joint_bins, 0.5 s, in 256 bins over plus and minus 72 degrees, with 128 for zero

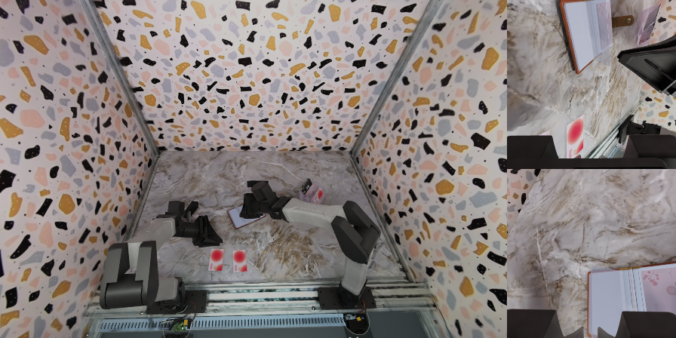R joints 47 108 69 -4 -6 35, 302 73 77, 43 60 -67, 36 -80 -48, 15. L joints 3 79 34 -34 56 -13, 182 167 85, 16 -82 -55, 9 -54 84, 22. Camera -133 61 883, 66 -4 -75, -3 -100 3

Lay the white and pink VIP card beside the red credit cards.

116 124 134 108 134 95 54 111 146 138 180 107 70 77
